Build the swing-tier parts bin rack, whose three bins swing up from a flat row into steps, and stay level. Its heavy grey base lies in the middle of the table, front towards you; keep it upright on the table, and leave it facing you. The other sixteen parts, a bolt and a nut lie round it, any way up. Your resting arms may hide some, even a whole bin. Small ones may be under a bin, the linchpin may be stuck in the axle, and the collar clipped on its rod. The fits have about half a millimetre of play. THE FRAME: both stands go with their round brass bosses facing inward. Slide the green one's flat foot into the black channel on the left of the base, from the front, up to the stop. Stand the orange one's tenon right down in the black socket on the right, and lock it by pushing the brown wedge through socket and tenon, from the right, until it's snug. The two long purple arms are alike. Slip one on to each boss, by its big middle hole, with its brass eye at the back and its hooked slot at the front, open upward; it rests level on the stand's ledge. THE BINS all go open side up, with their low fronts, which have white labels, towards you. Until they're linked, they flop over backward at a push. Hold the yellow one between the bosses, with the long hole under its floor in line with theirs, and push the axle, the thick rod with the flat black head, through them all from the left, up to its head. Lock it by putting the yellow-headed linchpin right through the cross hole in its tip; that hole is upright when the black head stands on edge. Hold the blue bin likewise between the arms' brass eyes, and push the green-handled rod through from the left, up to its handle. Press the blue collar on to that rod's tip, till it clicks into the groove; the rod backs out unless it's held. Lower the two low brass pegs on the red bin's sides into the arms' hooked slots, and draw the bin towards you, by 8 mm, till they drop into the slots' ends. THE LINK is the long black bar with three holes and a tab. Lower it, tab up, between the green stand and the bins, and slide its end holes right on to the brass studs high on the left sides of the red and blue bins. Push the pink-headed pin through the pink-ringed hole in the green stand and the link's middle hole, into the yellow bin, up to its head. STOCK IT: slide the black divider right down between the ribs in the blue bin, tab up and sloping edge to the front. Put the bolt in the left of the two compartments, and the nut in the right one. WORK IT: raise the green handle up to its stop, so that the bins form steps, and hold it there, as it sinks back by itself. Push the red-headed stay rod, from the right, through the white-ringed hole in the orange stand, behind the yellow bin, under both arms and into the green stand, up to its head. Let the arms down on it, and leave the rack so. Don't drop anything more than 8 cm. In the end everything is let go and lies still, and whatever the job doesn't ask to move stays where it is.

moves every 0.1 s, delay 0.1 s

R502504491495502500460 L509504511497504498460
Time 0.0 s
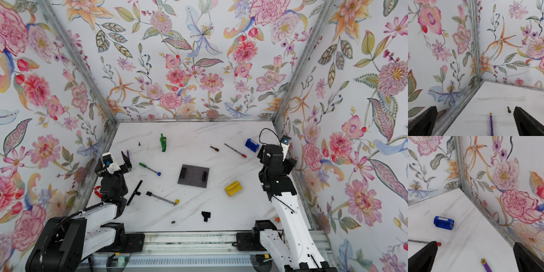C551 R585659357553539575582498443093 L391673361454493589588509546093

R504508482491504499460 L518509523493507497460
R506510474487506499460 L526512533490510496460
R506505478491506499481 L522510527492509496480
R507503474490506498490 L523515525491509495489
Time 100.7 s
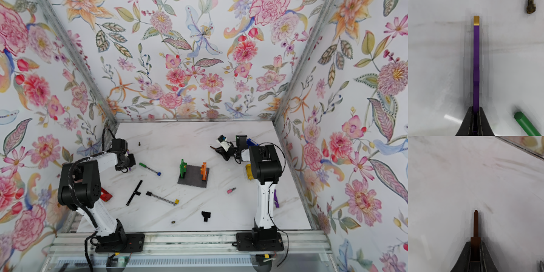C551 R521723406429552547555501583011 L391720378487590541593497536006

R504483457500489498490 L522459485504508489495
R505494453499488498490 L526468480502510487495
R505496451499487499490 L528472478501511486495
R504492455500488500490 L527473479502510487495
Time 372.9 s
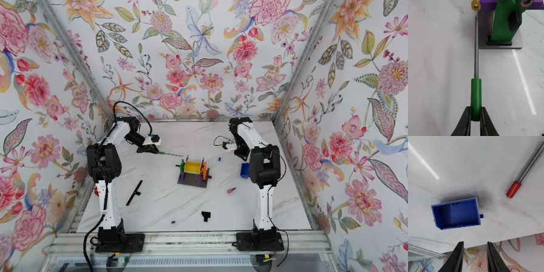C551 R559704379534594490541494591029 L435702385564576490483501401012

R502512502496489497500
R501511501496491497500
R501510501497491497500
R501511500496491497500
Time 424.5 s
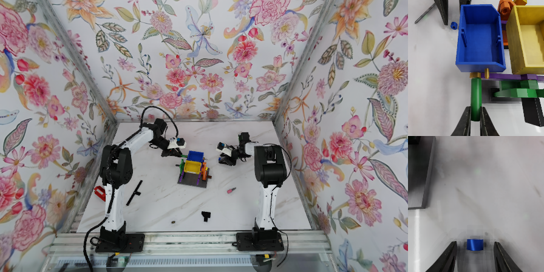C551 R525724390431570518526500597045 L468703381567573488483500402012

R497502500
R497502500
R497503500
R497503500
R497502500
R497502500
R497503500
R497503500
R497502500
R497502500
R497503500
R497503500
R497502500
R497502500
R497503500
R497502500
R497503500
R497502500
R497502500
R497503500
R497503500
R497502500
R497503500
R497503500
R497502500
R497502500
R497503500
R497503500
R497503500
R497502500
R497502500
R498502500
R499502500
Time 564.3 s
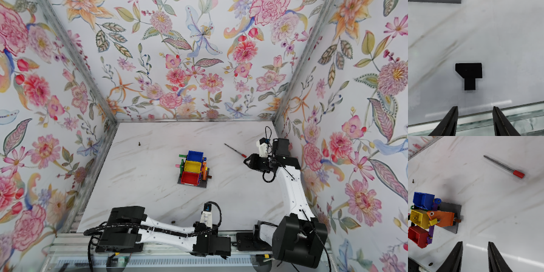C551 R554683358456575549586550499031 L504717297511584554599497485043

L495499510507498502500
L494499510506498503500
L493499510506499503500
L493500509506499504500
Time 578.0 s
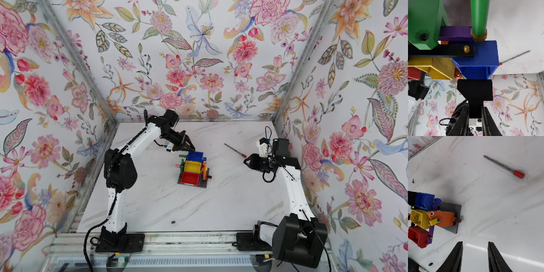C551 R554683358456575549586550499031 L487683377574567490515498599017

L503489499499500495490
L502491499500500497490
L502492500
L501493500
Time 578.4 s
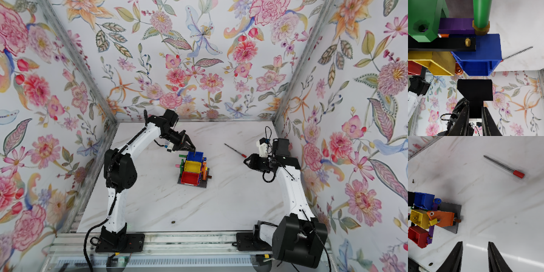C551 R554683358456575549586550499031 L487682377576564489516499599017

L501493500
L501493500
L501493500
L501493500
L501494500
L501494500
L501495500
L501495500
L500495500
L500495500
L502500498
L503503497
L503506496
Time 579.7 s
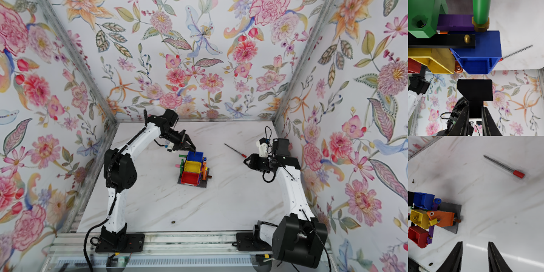C551 R554683358456575549586550499031 L488681377576564489515499599017

L503504496
L502501497
L501500498
L500502498
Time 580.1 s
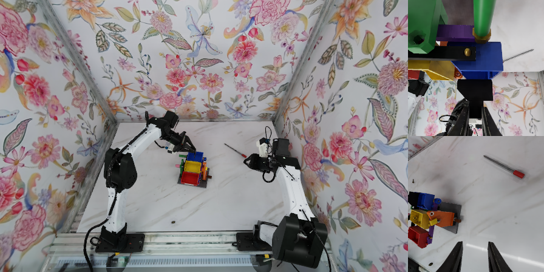C551 R554683358456575549586550499031 L488684377576564489515500599017

L499502498501500499490
L499499498
L500497498
L500495498
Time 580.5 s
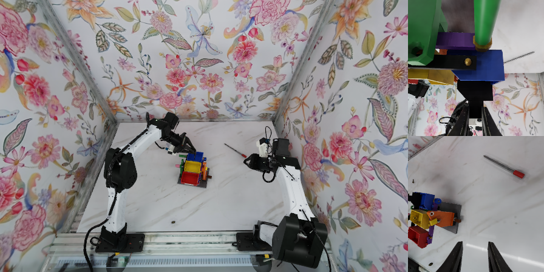C551 R554683358456575549586550499031 L488686377576564488515500599017

L499495498
L499495498
L500495498
L499495498
L499495498
L499495498
L500495498
L499495498
L499495498
L499494498
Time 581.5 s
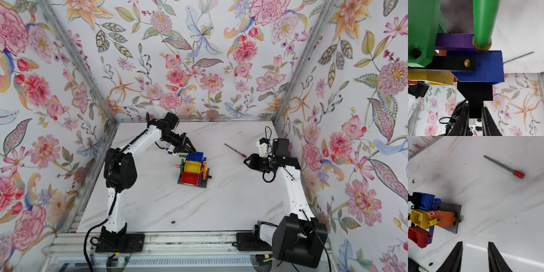C551 R554683358456575549586550499031 L488686377576564489515500599017

L499494498
L500494498
L499494498
L499494498
L500494498
L500494498
L499494498
L499494498
L500494498
L500495498
L500494498
L499494498
L499494498
L499494498
L499494498
L499494498
L500495498
L500497499
hold
L500502500
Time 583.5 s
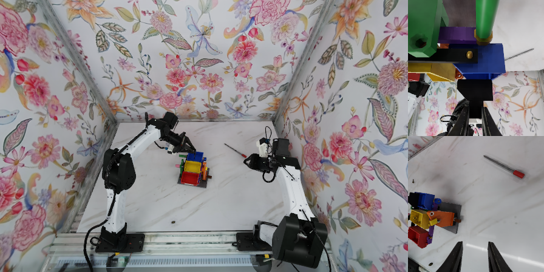C551 R554683358456575549586550499031 L488685376577563489515498599017

L500502500
L500502500
L500502500
hold
L500502500
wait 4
L502502499
L504503498500501500490
L504503498
L504502499
L504504499
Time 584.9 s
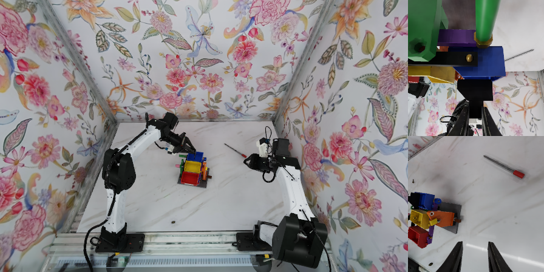C551 R554683358456575549586550499031 L488685376577563490515498599017

L504505498
L504507498
L504508498
L504508498
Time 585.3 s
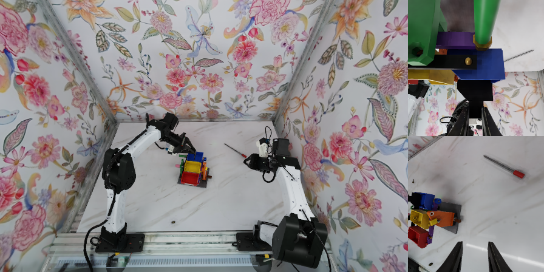C551 R554683358456575549586550499031 L488686376577563490515498599017

L504508498
L504509498
L504509498
L504509499
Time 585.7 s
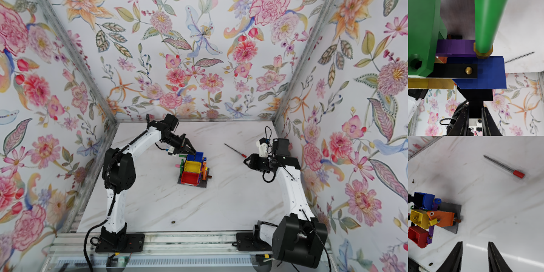C551 R554683358456575549586550499031 L488688376577563490515498599017

L504509499
L504509499
L504510498
L504508498
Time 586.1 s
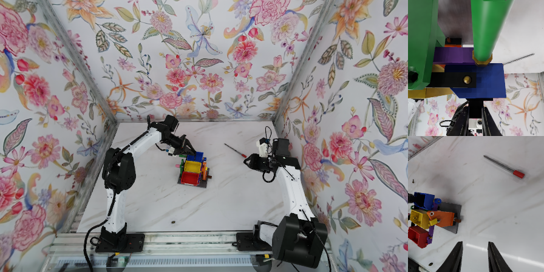C551 R554683358456575549586550499031 L488690377577563490515498599017

L504506498
L504504499
L504504498
L503504499
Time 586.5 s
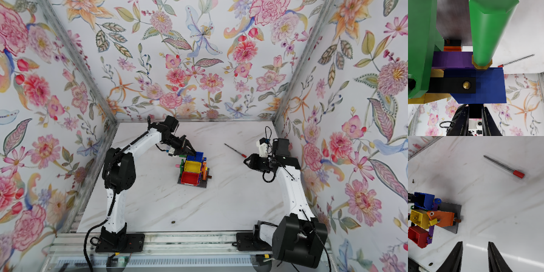C551 R554683358456575549586550499031 L488691377577563490515498599017

L502504499
L502504499
L502504499
L503504499
L502504499
L502504499
L501504500
L502504499
L502504500
L502504499
L501504500
L502504500
L502504500
L502504499
L502504500
L501504500
L502504499
L502504499
L502504499
L501504500
L501502500
L500500501500500500490
L500501501500500500514
L500501500500500500514
L501501500500500500512
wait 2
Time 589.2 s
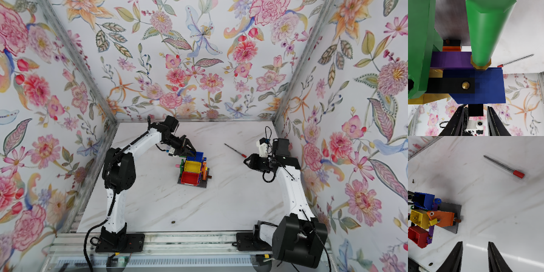C551 R554683358456575549586550500031 L488691377577563490515497599029

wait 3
R486496501500493497500 L495498501
R471492503500485495500 L491495502
R473492503500486495500 L492494502
R471491502500484494500 L488488503
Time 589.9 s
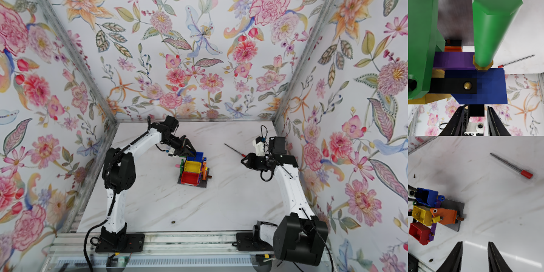C551 R548682359454576546587549507031 L487691376577563489515499599029

R469494499499483492500 L484482506
R476495499499486493500 L486484505
R472498497499484492500 L481482504504500500500
R470501494499483491500 L477479503505501501500
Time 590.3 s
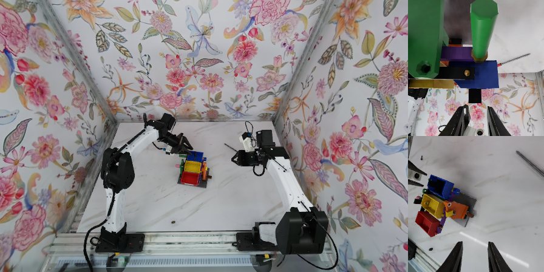C551 R538679359450578538587544523031 L484688378577563490514499599029

R477502495499486492500 L481479502505501501500
R472502493500484492500 L472485504512502504508
R471502492501483492500 L464494504519503507508
R477501495501486493500 L468499503517503507500
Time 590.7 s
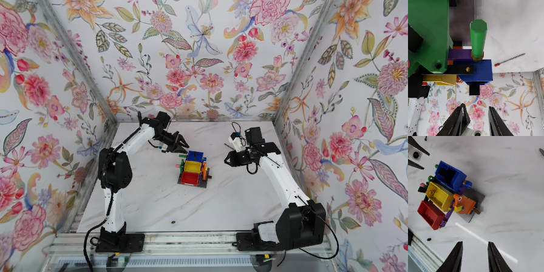C551 R529679357450581529584539537031 L478685378576564492514495599035

R472501492501484493500 L464506506520503510500
R471502490501483492500 L462512509523504511500
R477502492501486492500 L468512507520503510500
R473503488502484492500 L464511508521504512500
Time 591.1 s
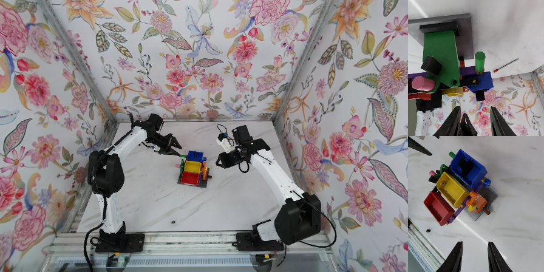C551 R518679355450584521578534552031 L468688377572570500517483597037

R473503486502484492500 L461510510524504513500
R478503490502486493500 L465509508521504512500
R474503487502484493500 L461511507521504514500
R474503485502483492500 L460512507523505515500
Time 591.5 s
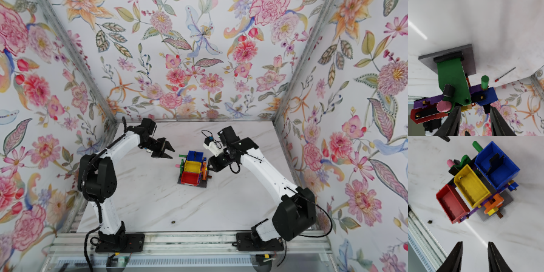C551 R508679351451586515570529566031 L458693376565576508522471593037

R478503486502486493500 L464511505520504514500
R474503482503484493500 L461511505520505516500
R474504480503483492500 L459512508522505517500
R478503484503485493500 L464510507519505515500
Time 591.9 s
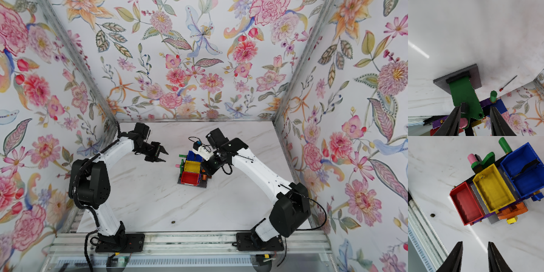C551 R500680346453588510561524576031 L450697374558580516528463589037

R476504481503484493500 L467510515519505516500
R477505478503483492500 L471508525521507518500
R481504482503485493500 L476506525519506516500
R478504477503483493500 L475507527519506517500
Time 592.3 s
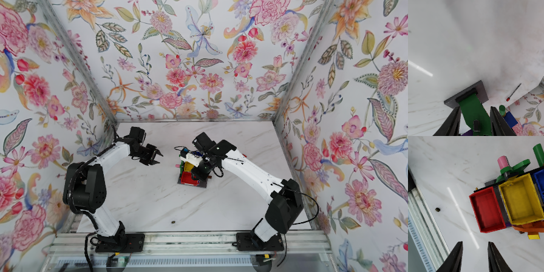C551 R490680339457590503545518587031 L441702375548584526538453580037

R479505475504483493500 L474508530519506518500
R482504479504485493500 L476507528517506517500
R481505475504484493500 L474509530516506518500
R481506474504483493500 L472512531516506520500
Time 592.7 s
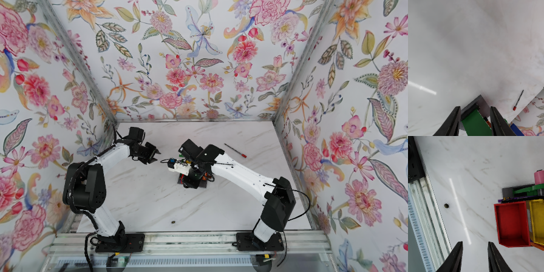C551 R481681331461592499529513595031 L437704381540584536548447570037

R484505478504486494500 L474514527514504518500
R483513475504485494500 L473514527513504519500
R484520476504485494500 L472513527513504519500
R483523478505486494500 L472511528513504519500
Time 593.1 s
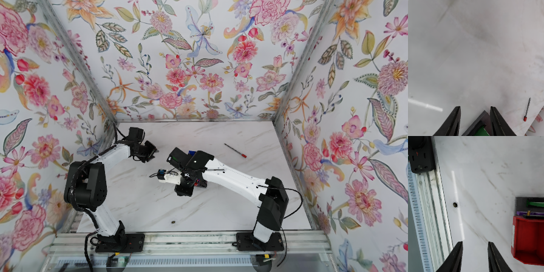C551 R475682323464593497516510598031 L432706386532584543557446562037

R484532480504487495500 L471511527513503520500
R486538482504488495500 L472510526512503520500
R488544483504489495500 L471510526512503521500
R490533489504492497500 L475508522510502517500
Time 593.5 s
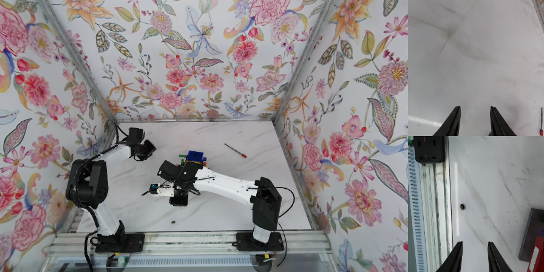C551 R470691314469595494500506600031 L427708392522583552568449553037

R491532489504492498500 L474507521510501517500
R491533487505491499500 L473506521510501518500
R491541482505489498500 L471506523510501520500
R493534485503491498500 L474506519508501517500
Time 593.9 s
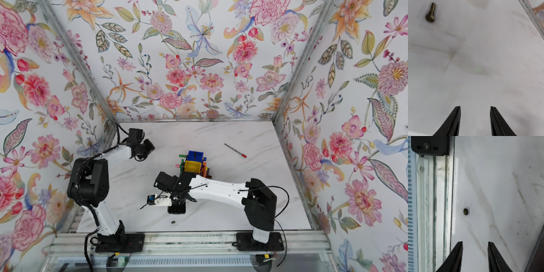C551 R467700309472596494491503600031 L423710396514581558575454547037

R494535489503493498500 L474506519508501518500
R495536492504494499500 L472505519509500519500
R497544489504494499500 L470505521509500521500
R499536490503495498500 L474504517508500517500
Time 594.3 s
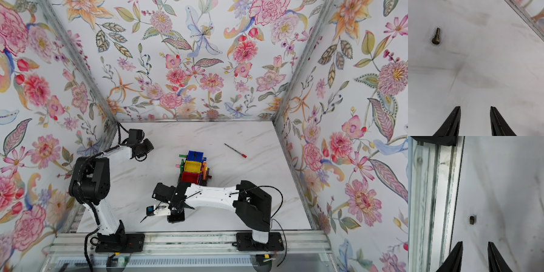C551 R466710304473596494483502599031 L418711400506578562582461542037

R498522496502497499500 L469503519509499521500
R496508501 L464501521510499525500
R497504502 L460501523510499528500
R500505501 L460500521510498528500
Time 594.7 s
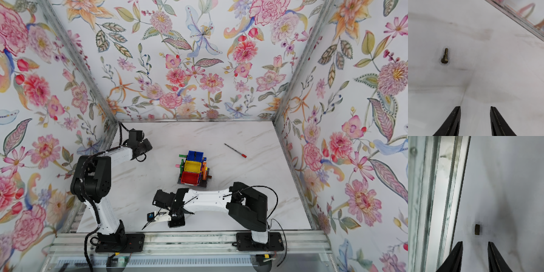C551 R465716302474596494480501598031 L412712404495574567588471538037

R502506501 L464498517509498525500
R502506501 L469501514507497521500
R502506501 L474503512506497518500
R503506501 L476506510505497515500
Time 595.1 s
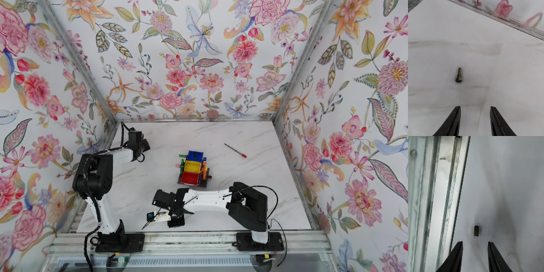C551 R464716302473596494480501598031 L406712407484568572592484536037

R503506501 L478507508504497514500
R503506501 L479506508504496512500
R503506500 L480505508504496512500
R503506501 L480505507504496511500
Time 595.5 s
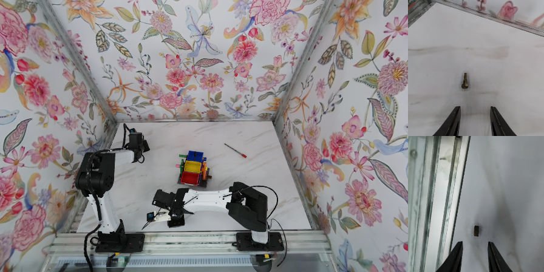C551 R464716302473596494480500598031 L403715408478564573593492535037

R503506500 L481505506503496510500
R503506500 L483503505503496509500
R503506500 L485501505503496507500
R503506500 L487500504502497506500
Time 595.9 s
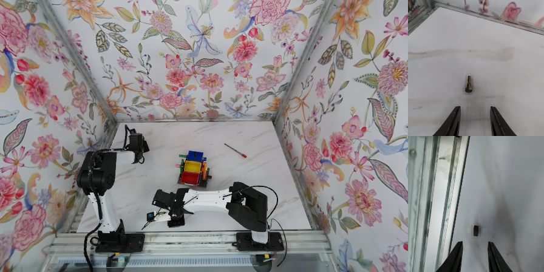C551 R464716302473596495480500598031 L401716409475562574593496536037

R503506500 L488501503502497506500
R502505500 L488502503501497506500
R502503499 L488502503501497506500
R502501499 L488502503501496505500
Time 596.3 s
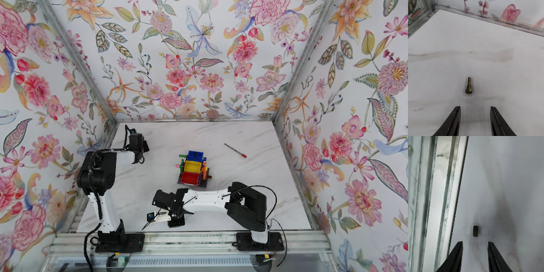C551 R465717303474597495480500598031 L401716409475562575593496535037

L488502503501496505500
L488502503501496505500
L488502503501496505500
L488502503501496505500
L488502503501496505500
L490501503502497504500
L492497503502498503500
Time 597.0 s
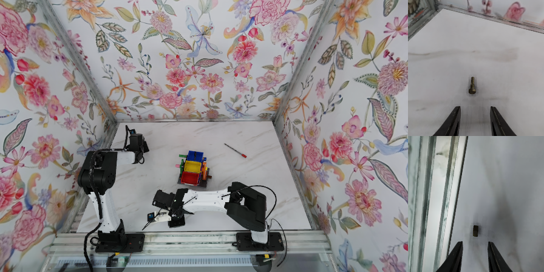C551 R465718303475597495480500598031 L400717409472562574593498537037

L496495503502499502500
L498496503
L499496502
L500496503
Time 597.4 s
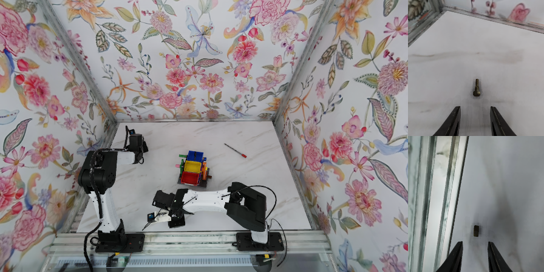C551 R465718303475597495480500598031 L398717409469560574592500538037

L500497503
L500496503
L500496503
L500497503
L500496503
L500496503
L500497503
R498507500500503500500 L498501506
R497515499500506500500 L497505509501502500500
R496518500500506501500 L496508512
R494519501500505501500 L496508515502504500500
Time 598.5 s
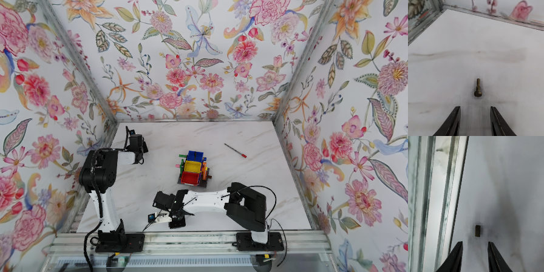C551 R466719302476597495481500598031 L397719410469561573592501539037

R492519502500504501500 L499504516503504499500
R490517502500503502500 L501501516503504499500
R492513502500503502500 L503497514503503499500
R493509502500503502500 L503497514503503499500
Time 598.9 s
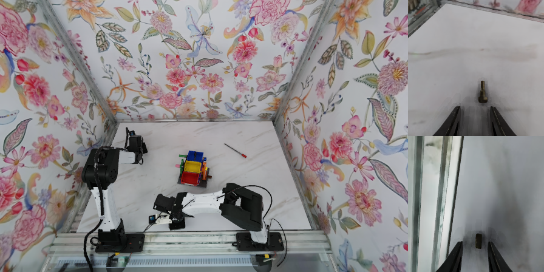C551 R465724302476597496483500599031 L395723412469561573593502538037

R494505502 L502499513503503499500
R495505502 L502501512502503499500
R496505501 L501502511502502499500
R497505501 L502501512502502499500
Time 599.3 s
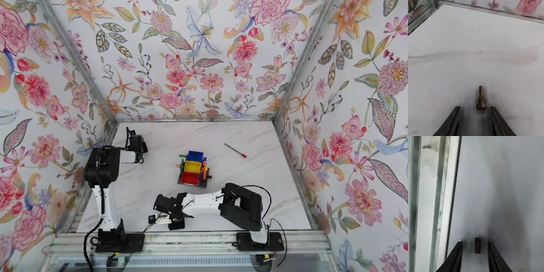C551 R465725302475597496483500599031 L395725414469561573593502537037

R497505501 L502500512502502499500
R497505501 L502500509502502499500
R497505501 L502500506
R497505501 L502500504
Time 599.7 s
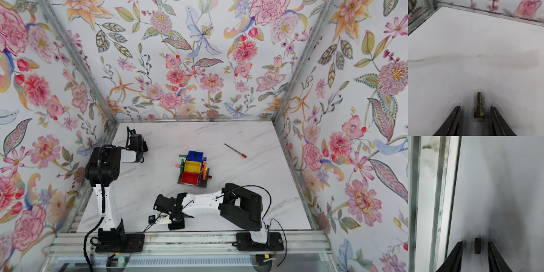C551 R465725302475597496484500599031 L394725416469560574593502537037

R497505501 L503501504
R497504501 L503500503
R498503501 L503500503
L503500503
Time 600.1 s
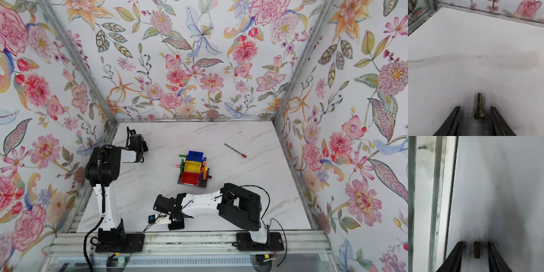C551 R464726302475597496485500599031 L394725416469559574593501537037

L503500503
L503501503
L503501503
L503500503
L503500503
L503500503
L503500503
L503500503
L503500503
L502500503
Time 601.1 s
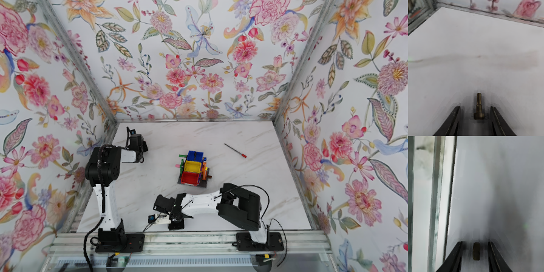C551 R464726302474597496485500599031 L394725416470559575593501537037

L502500502
L501500502
hold
hold
R500499500500500500469 L501500501500501499463
